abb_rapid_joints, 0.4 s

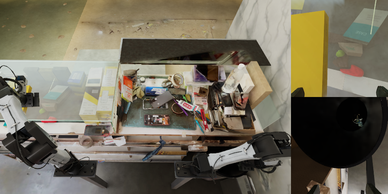R joints -85 128 56 -17 -18 5, 80 -622 -107, 30 1 -95, -95 0 -30, 59. L joints 45 82 76 -49 10 34, 281 550 231, 52 27 -81, 20 -96 -20, 92. Camera -173 -45 938, 56 0 -83, 1 -100 1
T_ROB_R: MoveAbsJ [-84.7,127.9,55.5,-16.7,-17.7,5.5], vmax, fine, tool0;
T_ROB_R: g_MoveTo 59.2;
T_ROB_L: MoveAbsJ [44.8,81.8,75.8,-49.3,9.9,33.7], vmax, fine, tool0;
T_ROB_L: g_MoveTo 91.6;

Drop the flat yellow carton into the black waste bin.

T_ROB_R: g_MoveTo 59.6;
T_ROB_L: MoveAbsJ [48.4,85.0,79.0,-46.7,12.4,39.0], vmax, fine, tool0;
T_ROB_L: g_MoveTo 92.2;
